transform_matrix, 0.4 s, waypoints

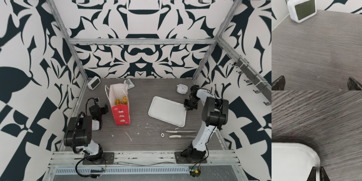R 355 -378 26, 1 4 -100, -37 -93 -4, 7. L 373 356 60, 89 17 -42, 19 -98 0, 92. Camera -131 69 882, 63 -1 -78, -1 -100 1
right matrix: 0.928 -0.373 0.012 0.355 -0.374 -0.927 0.037 -0.378 -0.003 -0.038 -0.999 0.026; gripper: 0.007
left matrix: 0.415 0.189 0.890 0.373 0.084 -0.982 0.170 0.356 0.906 0.004 -0.423 0.060; gripper: 0.092

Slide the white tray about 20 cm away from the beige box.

right matrix: 0.946 -0.325 -0.008 0.358 -0.325 -0.946 0.018 -0.438 -0.013 -0.015 -1.000 0.023; gripper: 0.004
left matrix: 0.414 0.190 0.890 0.373 0.083 -0.982 0.171 0.356 0.907 0.004 -0.422 0.061
